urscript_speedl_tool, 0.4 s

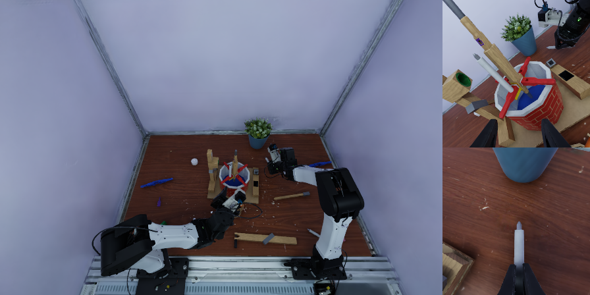R 248 853 579, -23 72 66, 95 2 32, 10. L 19 734 356, 29 23 93, 77 52 -37, 50. Camera 895, -2 77 64, 100 3 0

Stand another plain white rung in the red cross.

speedl(in_tool([-0.002, 0.001, 0.002, -0.01, 0.00, -0.01]), a=5) # right
rq_move(255) # right
speedl(in_tool([0.000, 0.000, 0.000, 0.00, 0.00, 0.00]), a=5) # left
rq_move(118) # left
